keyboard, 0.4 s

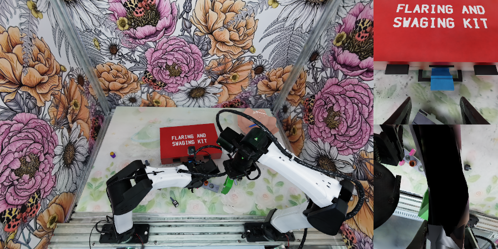R 190 655 301, -2 100 4, 95 1 31, 22. L 31 801 414, -7 71 70, 99 -1 11, 64. Camera 881, 1 76 65, 100 -1 0

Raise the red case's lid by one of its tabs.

R> x11 L> a45 r2 w20 k9 l1
